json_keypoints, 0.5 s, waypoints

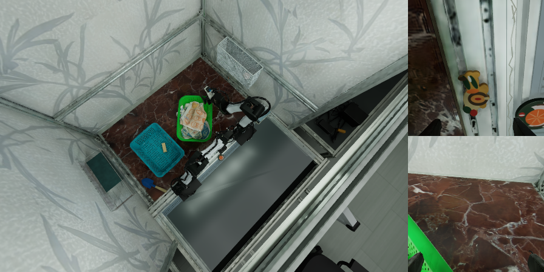R 388 -278 131, 95 -6 -32, -3 -100 9, 92. L 19 -65 46, 0 1 -100, -100 9 0, 64. Camera -67 167 1302, 17 -16 -97, -68 -73 0
{"right": {"points": [274.5, -270.9, 169.5, 389.6, -222.1, 126.1, 386.4, -333.3, 136.5]}, "left": {"points": [19.1, -65.6, 166.4, -22.2, -60.6, 46.4, 61.0, -68.5, 46.5]}}

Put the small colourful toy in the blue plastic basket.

{"right": {"points": [274.4, -270.8, 169.4, 389.7, -222.1, 126.1, 386.4, -333.3, 136.5]}, "left": {"points": [21.8, -62.3, 126.2, -20.1, -57.4, 6.2, 64.0, -66.7, 6.2]}}
